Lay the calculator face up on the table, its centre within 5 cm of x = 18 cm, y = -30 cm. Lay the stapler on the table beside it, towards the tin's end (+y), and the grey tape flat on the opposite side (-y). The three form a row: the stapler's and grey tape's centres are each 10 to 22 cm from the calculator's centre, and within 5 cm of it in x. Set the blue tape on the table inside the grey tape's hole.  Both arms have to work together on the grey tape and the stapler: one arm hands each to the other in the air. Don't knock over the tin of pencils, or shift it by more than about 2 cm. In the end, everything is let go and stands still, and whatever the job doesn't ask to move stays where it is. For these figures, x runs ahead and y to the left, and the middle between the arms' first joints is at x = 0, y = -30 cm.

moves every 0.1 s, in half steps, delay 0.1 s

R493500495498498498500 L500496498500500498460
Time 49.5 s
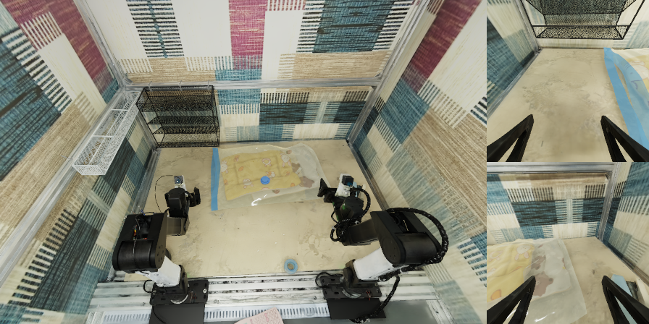C551 R595688377506508599600506493094 L430702378482545587598505517094

R488502488497494494500 L499492496498498498460
R470502471492488489500 L500478490497496494474
R456500457491480481500 L499458486497494492495
R435500445486472476500 L501438484498492488500
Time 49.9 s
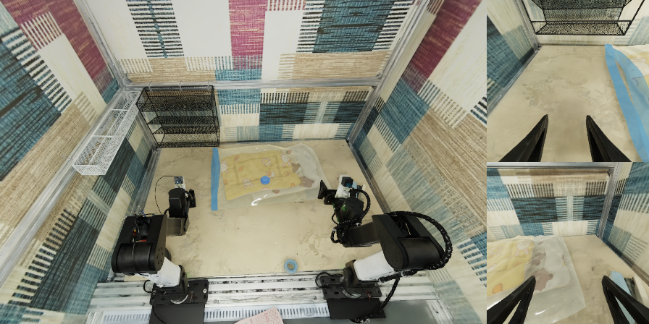C551 R593689375505511599600504495094 L430702377482548586598505518051

R428510440481468473500 L500432480496490487500
R440522448479474475500 L499446484494490487500
R442538448473474472500 L499448474489488486500
R439548442468474469500 L498448466485484484500
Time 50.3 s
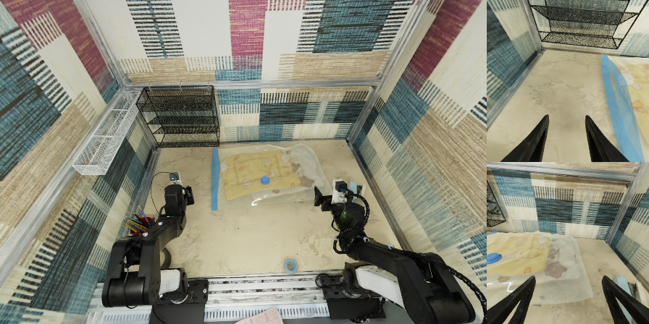C551 R584684366492512599599493509094 L430692374482549586598499521050

R448544446471476473500 L498450468487486486500
R449540442473478472500 L495440462487484484500
R453546441470478469500 L494444454485484482500
R456538449473480472500 L494454456485486484500
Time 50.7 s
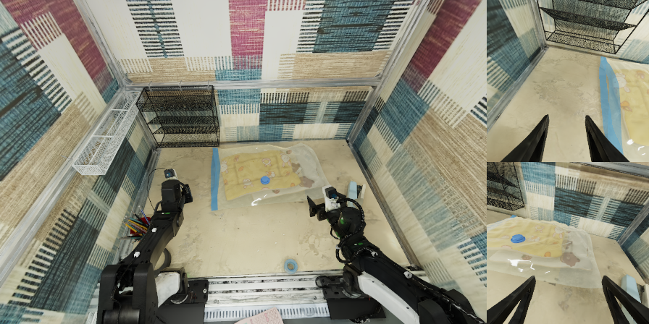C551 R574687358479523595596484525094 L430684370482554582596494526050

R458522449477482472500 L493446450487484484500
R456512447478482469500 L494448446485484484500
R461510452483484473500 L495452450487486486500
R464510450482484471500 L495444448487484486500
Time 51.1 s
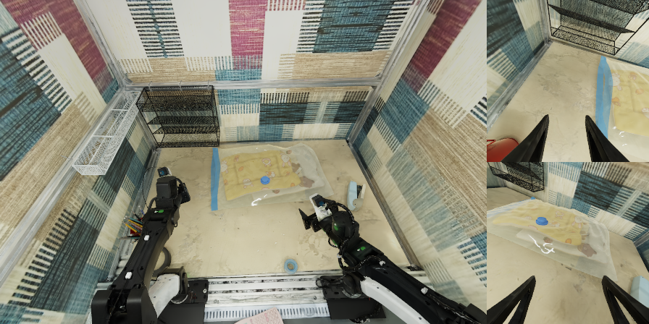C551 R564691349469536588588476541094 L430676364482560578594488531050

R464508448482484471500 L494444442487484484500
R465502455485484474500 L493450448487484486500
R463498454487484474500 L492444445489484486500
R462504450485486472500 L493444440487484484500
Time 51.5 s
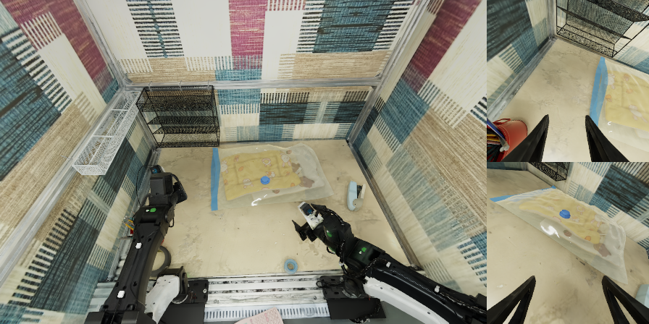C551 R556692340463547580578469555094 L430668358482565574591483537050

R465500455488488478500 L492450447489484486500
R465498453488488478500 L493452440489484484500
R467496453488488478500 L492460434487484482500
R468494457489488482500 L493468440489486484500
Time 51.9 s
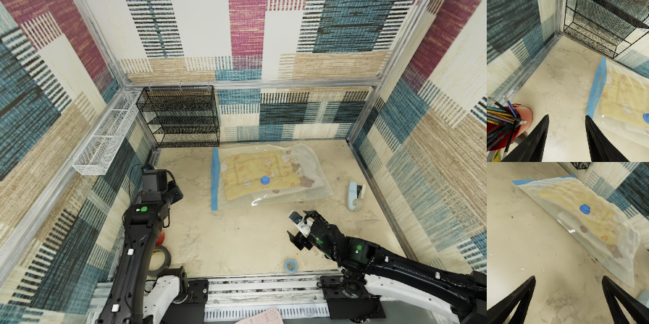C551 R548694332461559571566464566094 L429661351481570569587480544050

R467494451489486482500 L491474439489488482500
R470498445486486478500 L490484433489488482500
R473494450489486482500 L491488441489490484500
R474492446489486482500 L493498438491490483500
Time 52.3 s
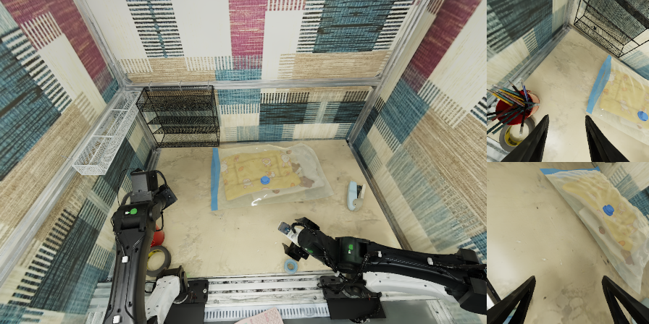C551 R541695322460569560552463577094 L426658343481576563582477552050

R477502439488486478500 L490508435491490481500
R479498443489486482500 L489510441493492483500
R477498441488486480500 L491520439491494483500
R478498437486484480500 L494532436489498484500
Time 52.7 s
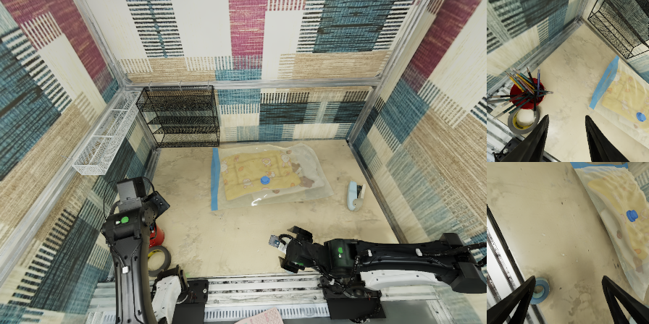C551 R536696313462577551538463585094 L421659335482579559574472561050

R479498441487484482500 L496536444489500486500
R478500435484482480500 L497540440489502484500
R477504429482480477500 L497540440489502482500
R478504435484482479500 L499534447491504483500
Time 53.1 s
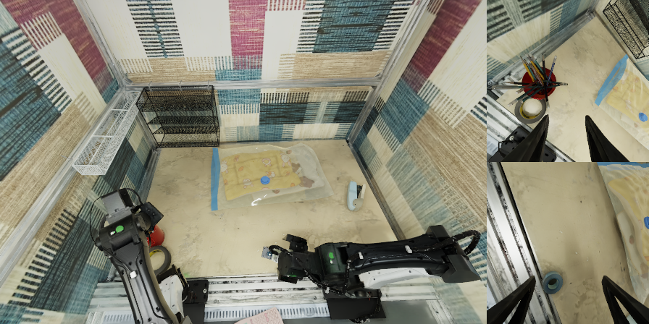C551 R531697304466584542525465590094 L417664326483583554567470568050

R475504429482480479500 L504536446491506483500
R478504425482478477500 L506536444491508481500
R480502433482480479500 L505532450493506483500
R477504429482478477500 L507534450493508483500
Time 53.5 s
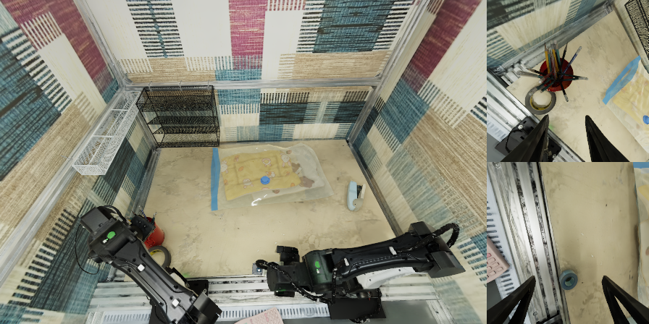C551 R526698293471590532510470595094 L412669316485586548559468574050

R478506425481478475500 L507538450492510481500
R481504430484478477500 L506534456495508483500
R482504424481476475500 L506534456494508481500
R484504424481474473500 L504534455495508483500
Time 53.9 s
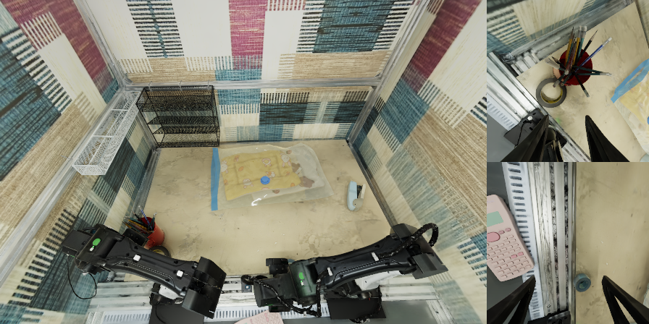C551 R520700283477595521498478598094 L409675307490590543553468578050

R485504430483474475500 L505528459497504484500
R484506426483472473500 L505532460497506484500
R488506425482472471500 L506532464498506486500
R489504431485474472500 L506530468498504488500
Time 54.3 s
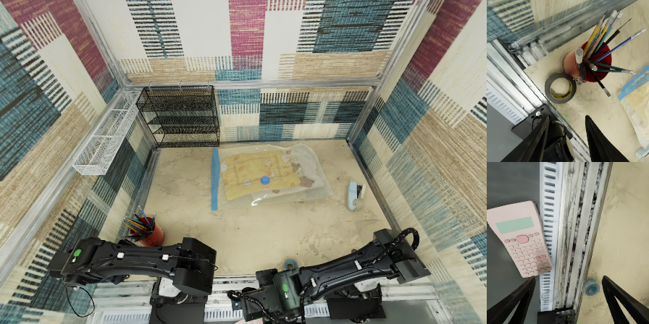C551 R515701273485598512485486598094 L406681300496592540548467581050

R494508436485476474500 L506528475498504490500
R504510446487478476500 L506526479497504492500
R506512454490480477500 L505524481497504492500
R507510460491484481500 L505520485497502492500
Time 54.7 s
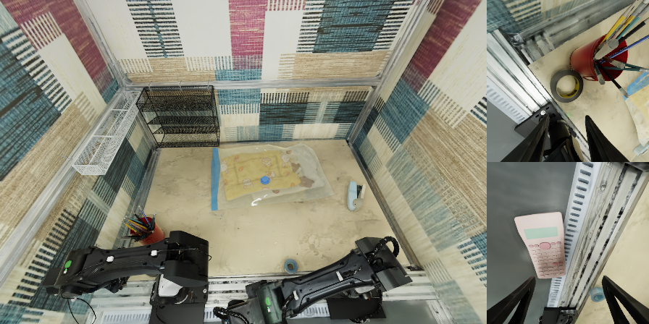C551 R510703264493600504475494597094 L405686296500592539546466582050

R510510468493486485500 L506518489499502494500
R511510474494490487500 L509516492
R512512477496490489500 L511516494
R511512480496492489500 L511514496499502494500
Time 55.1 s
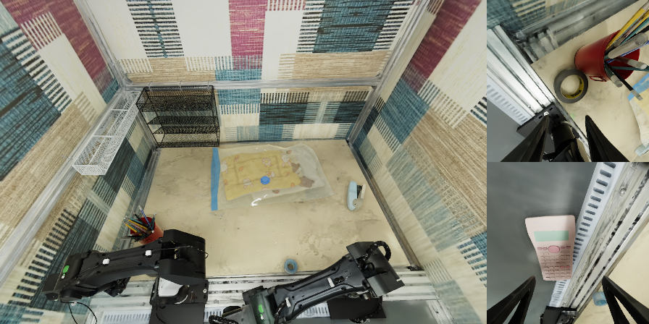C551 R510705261497600501470499595094 L404689294500593538545466582050

R509510480496492491500 L511510496499502494500
R507508482497494492500 L512510498501502494500
R507510484497494494500 L512510498501502494500
R506506487497494494500 L514508499501502494500
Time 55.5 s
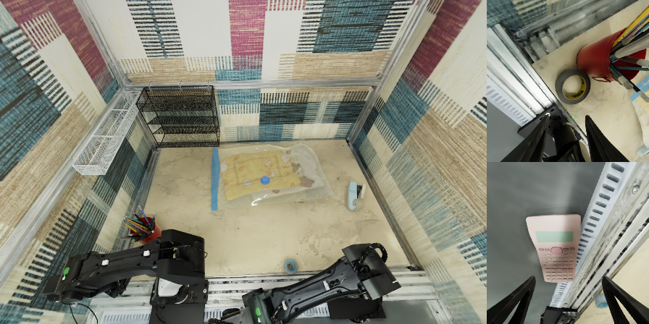C551 R510707259499600500469500595094 L404690293501593537546467582050

R508504488499496494500 L514504499
R510504490499496492500 L514502501
R510504490499496494500 L514502501
R510502490499496494500 L514500501
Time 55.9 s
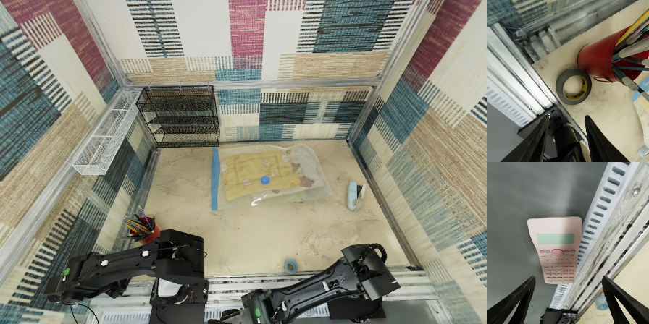C551 R509707259499600499468500595094 L403691293501593537546467582050

R510502490499496494500 L514500501501500494500
R513502492499496492500 L516500501501500494500
R513502492499496492500 L516500501501500494500
R513502492499496492500 L516500501501500494500
R513502492499496492500 L516500501501500494500
R511502492499496494500 L516500501501500494500
R511502494499496494500 L514500501501500494500
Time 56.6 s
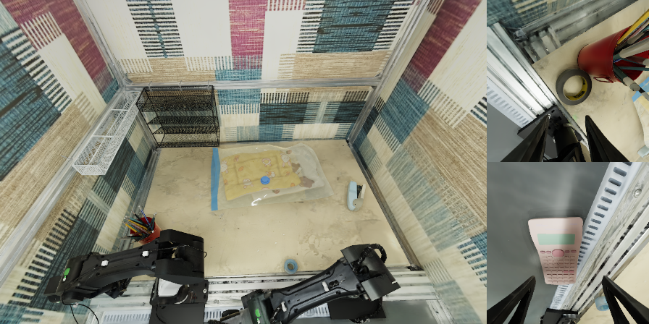C551 R509707259499600499468501595094 L403691293501593537546467582050

R509500494 L513498502
R508498497 L510498500
R508498499 L508498501
R506498499 L506498501
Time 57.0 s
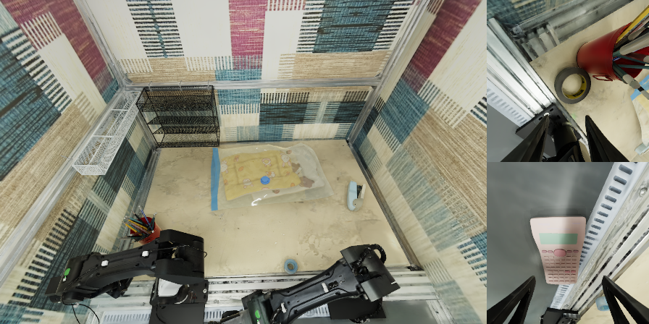C551 R510708258500600499467501594094 L404692293502593537545466582050

R506498499 L506498499
R506498499 L506498499
R506498499 L506498499
R506498499 L504498501
R506498499 L504498501
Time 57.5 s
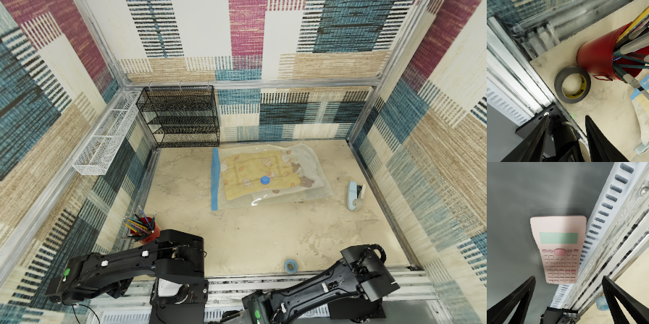C551 R510708258500600499467501594094 L405692293503593537545465583050

R502498498 L504498501
L504498501
L504498501
hold
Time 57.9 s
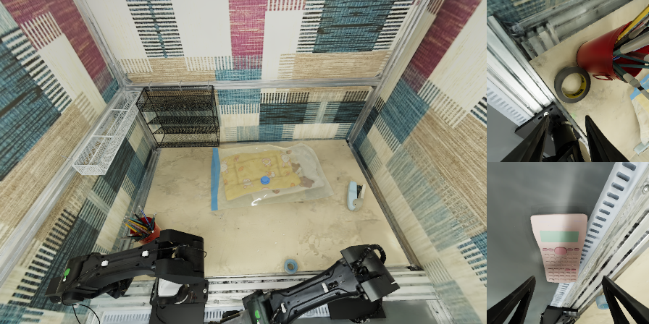C551 R511707258501600499467502594094 L405692293503593537545465582050

hold
hold
hold
hold
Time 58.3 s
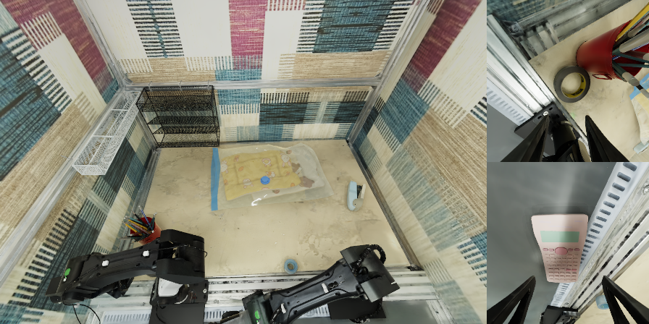C551 R511707258501600499466502594094 L405691293503593537545465582050

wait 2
R501508496 L496516503
R503514493 L494534503
R504528487 L489560506
R505540483 L481578509
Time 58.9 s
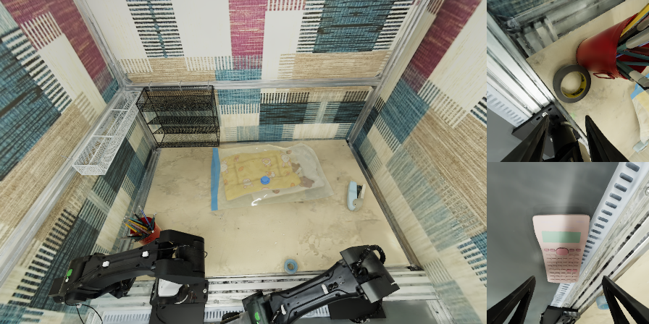C551 R511708257501600499466502594094 L406694293505593538545464582050

R506542487 L475568509
R506542491 L469564510499496506500
R501536496 L465556508500496510500
R502532498500506502500 L471554509499496508500
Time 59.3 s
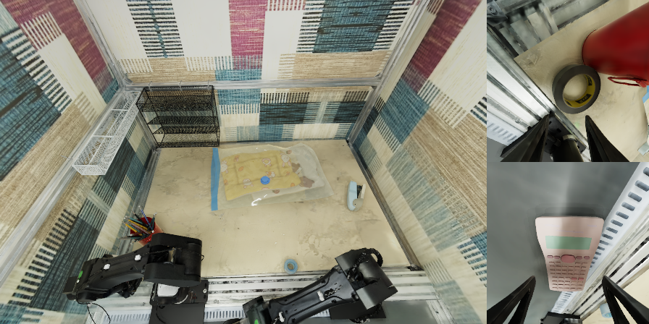C551 R511713255502600499464502593094 L407705295507592537546464581050

R502526500 L475540507501494508500
R502528502 L474532505501494508500
R502528502 L478528504501494506500
R505528503 L483528505501494504500
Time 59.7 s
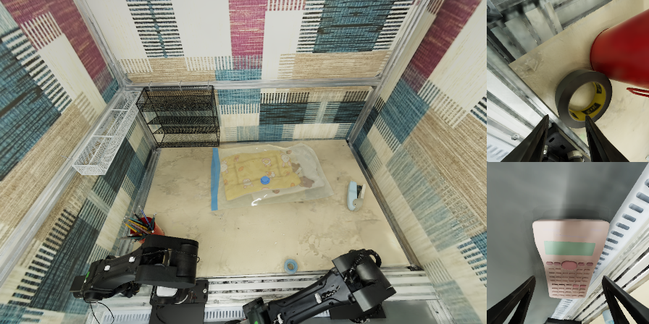C551 R511716254501600499465502593094 L405712296505593537546465581050

R505526503 L487526504
R505524503 L486522502
R505524503 L486520502
R505524505 L488520502
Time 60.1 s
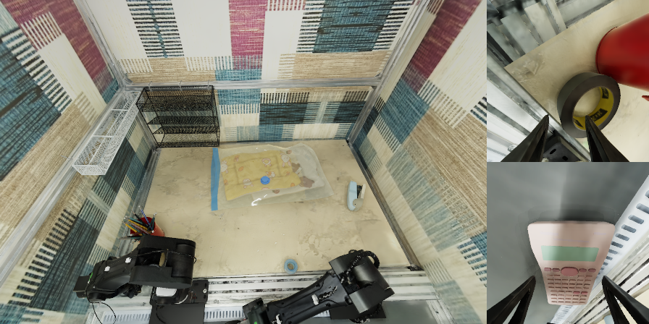C551 R511718254501600499465502594094 L405715296504593537546465582050

R507522505 L491520504
R505518503 L492514503
R505514505 L491508504
R507512505 L490504502
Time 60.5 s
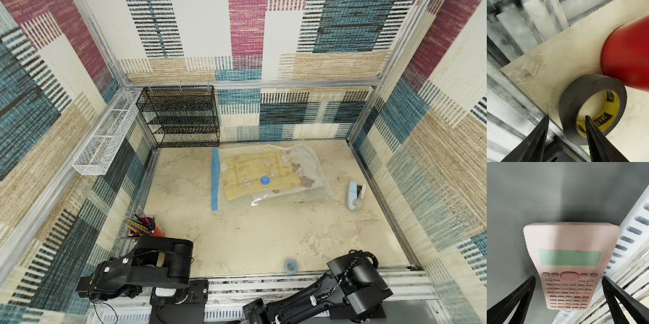C551 R511720254501600499465502594094 L404718296504593537546466582050

R507512505 L492504503
R507510505 L494504503
R507510505 L494504503
R507510505 L494504503
R507510505 L494504503
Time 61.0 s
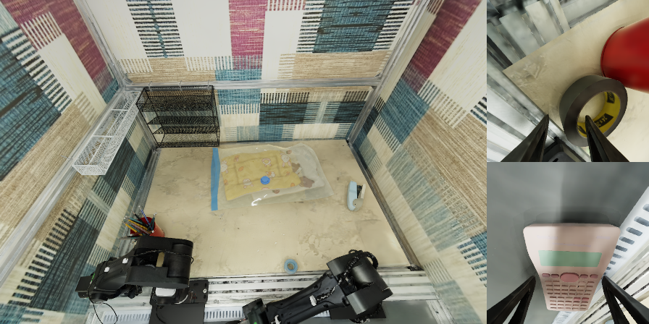C551 R511720254501600498465502594094 L404718296503593537546466582050

R507510505 L496504503
R507510505
R505506503
R500504502
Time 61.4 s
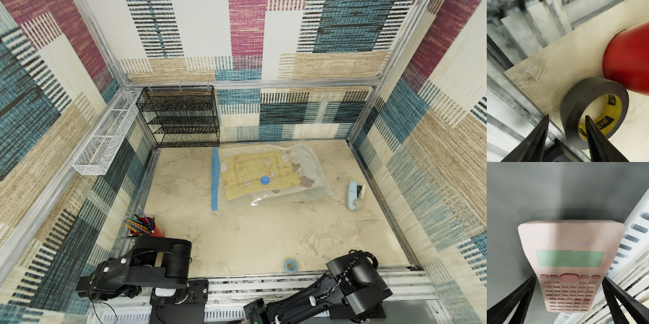C551 R512721254501600499466502594094 L403718296503593537545466583050

hold
hold
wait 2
R500500502500500500494 L500498502502500500494
R500500502500500500494 L500498500502500500494
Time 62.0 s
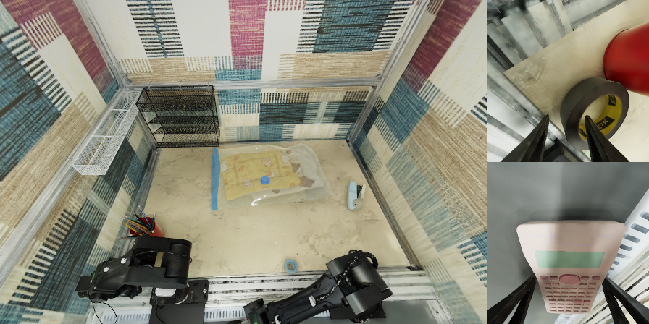C551 R511721254501600499466502594093 L403718296503593537545466583049

R500500502500500500488 L500498502502502500488
R500500502500500500488 L500498502502502500488
R500500502500500500488 L500498502502502500488
R500500502500500500488 L498498500500500500488
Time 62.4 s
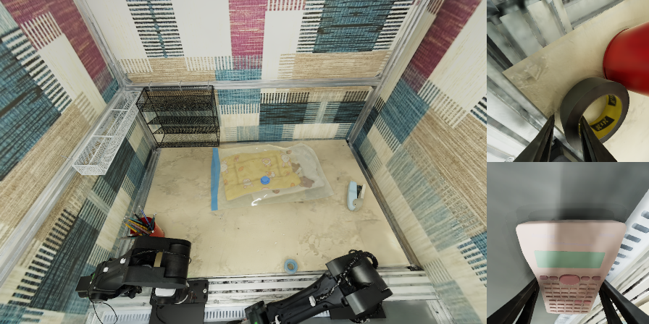C551 R511721254501600499466502594078 L403718296503593537545465583033

R500498502500500500488 L498498498500500500488
R500500502500500500494 L498498498498500500488
R500500502500500500494 L498498498498502500488
R500498502500500500494 L500498498498502500494
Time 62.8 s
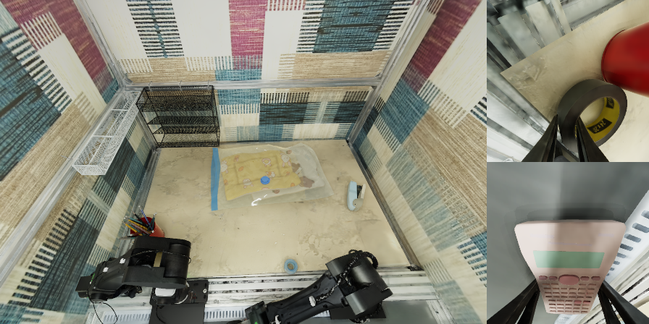C551 R512721254501600499466502594076 L403718297503592538544465582024

R500500502500500500504 L500498498498502500494
R500492502 L497496494498502500494
R500486502 L498492490498502500504
R501468504500506500500 L492478481500500502500
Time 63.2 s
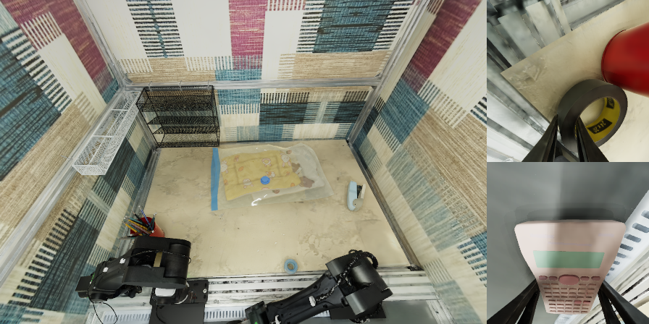C551 R512721254501600499466502594076 L403718297503592538544465582024

R499450508500512500500 L487462472
R501428514500526500500 L473434462501502508500
R493408519500536502500 L460410458504506511504
R491410526499540506500 L457402463506508513500
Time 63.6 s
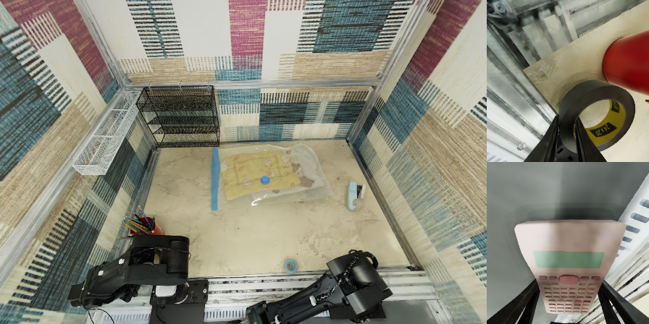C551 R513719255505600500472501596076 L400713292500592538542465584022

R492420534499542508500 L462404470508510513500
R499436541499540506500 L472410481512510510500
R501450530499530504500 L484430491511510506500
R498458535499530506500 L481428495512508508500
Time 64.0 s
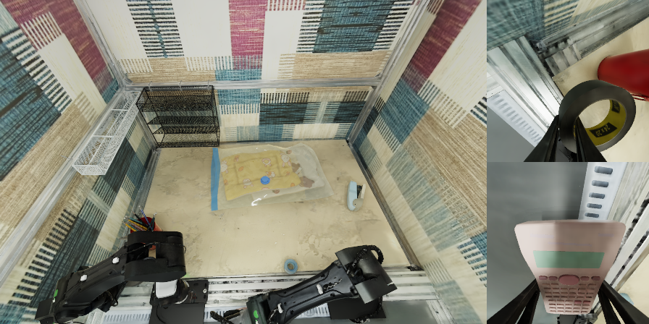C551 R512712260504600499490501600076 L392700286494592539546467583021

R495462541499532506500 L479422496512506510500
R495464550499536508500 L468408492515504514500
R499468541499528508500 L475426496512504512500
R502472542499530506500 L484426513512504510500
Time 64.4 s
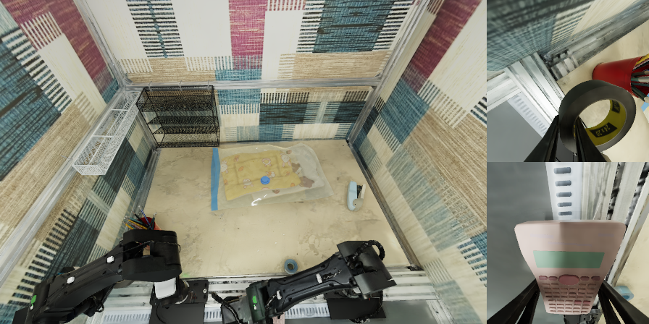C551 R512710266504600499506501600076 L387690283489590542548467581021

R500474547499532506500 L493420530514504508500
R499474551499534506500 L488410533512502510500
R500474555499536508500 L490406548512500512500
R499474553499536508500 L499410561514498510500
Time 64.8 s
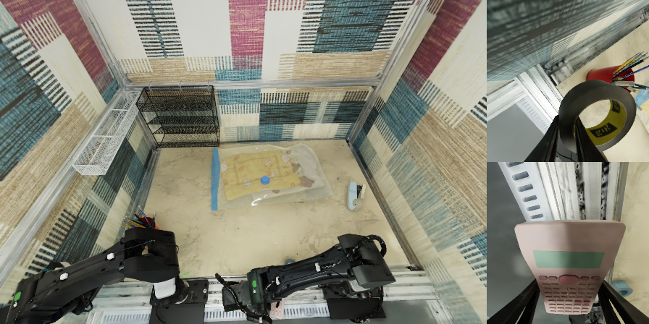C551 R513710273505600499522500598076 L384680285486588545551467580021

R499474551499536508500 L507410570514494510500
R495474538500528510500 L505424552512492510500
R495474540502528510500 L507424552512492510500
R495474541502530510500 L506424556512492508500
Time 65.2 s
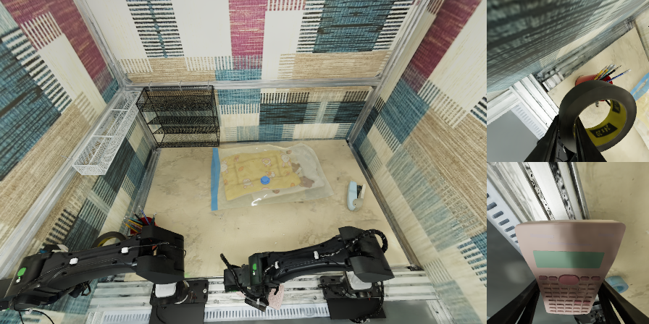C551 R513710281505600499538500593076 L385670294483586548553467578021

R495474550502534510500 L506416566512494510500
R495476540502526510500 L505428550510492510500
R494476548502532510500 L521442549508494509500
R496476556502536510500 L537454556505498505500
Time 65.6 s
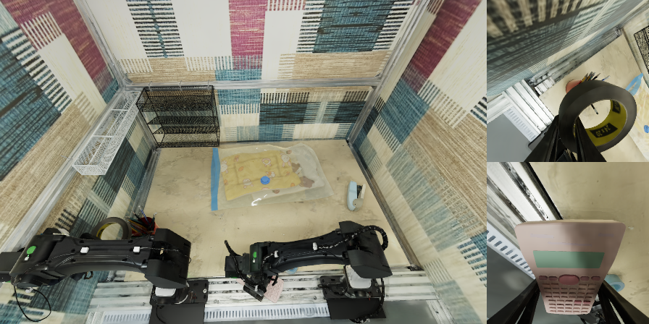C551 R514710287504600498551499586076 L386662303482585550553466577021

R495474552502534510500 L534460551503500506500
R496476556501536508500 L542478541501500506500
R495476552501534508500 L546496530497498505500
R493476552503536508500 L559512534494504503500
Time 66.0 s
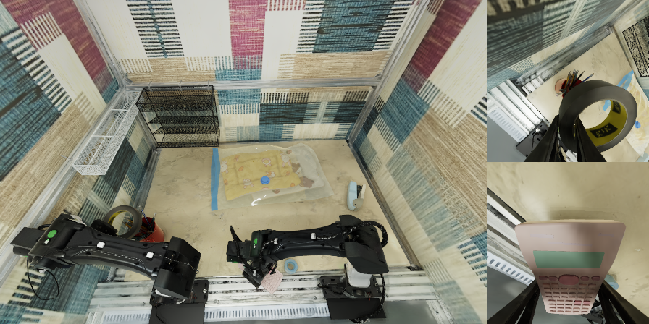C551 R514711295504600498565499576076 L394659312485584552556464574021

R491476538503526508500 L538510521
R489476541503526508500 L532512519494498503500
R488476545503528508500 L533516523494498503500
R487478553503532508500 L552526531494506501500
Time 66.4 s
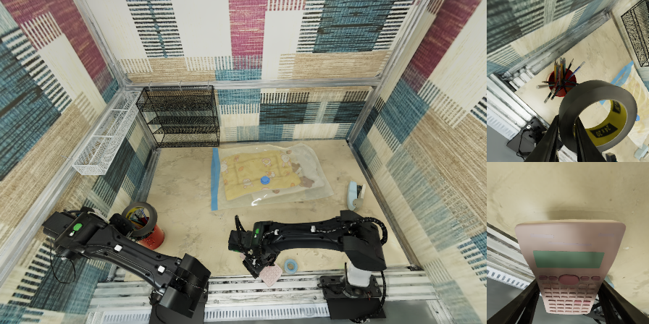C551 R515710300503600498576499565076 L404663317491586550559464572021

R488480545503526508500 L536516522
R490484545501528506500 L531514523497498505500
R490486547501530504500 L532516529497498507500
R489486553503532504500 L546522538497502505500
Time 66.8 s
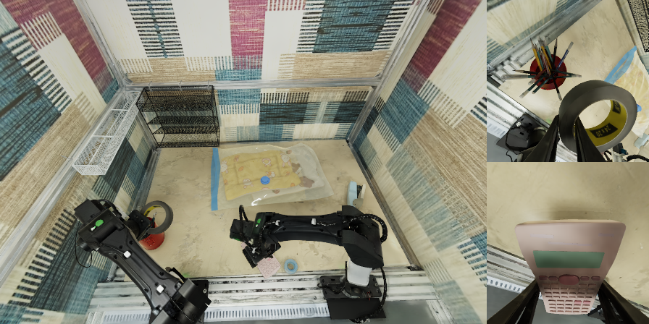C551 R515710307502600498584500554076 L415668321499589546564465569021

R490486545503528504500 L530514529499496506500
R493488542503528504500 L524512530501492506500
R493492540503530504500 L527514536501494506500
R492494544503532504500 L543520545501500504500
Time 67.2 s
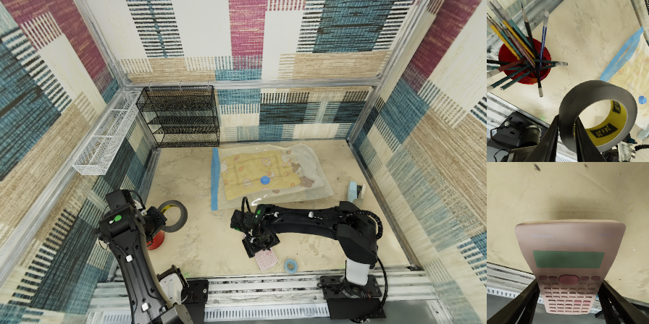C551 R514710313501600498591500541076 L425674325504591541568467566021

R491492538503528504500 L527510538505496503500
R490496536503528504500 L526512542505492503500
R488502533503530506500 L531514547505494503500
R488508535503534506500 L548520554504502501500
